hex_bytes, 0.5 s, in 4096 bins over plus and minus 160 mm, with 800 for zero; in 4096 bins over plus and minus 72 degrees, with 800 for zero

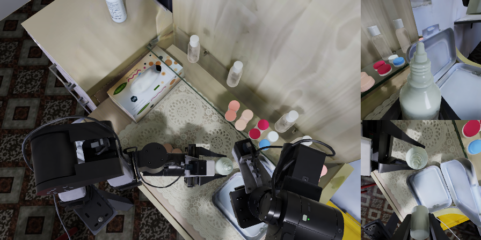R 135 601 41, -9 97 21, 96 3 29, 23. L 98 698 118, 99 12 0, -3 21 -98, 43. Camera 798, -1 95 32, 100 1 0

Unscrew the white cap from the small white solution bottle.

8677EC7F880380783AE76800800800800800800ABE
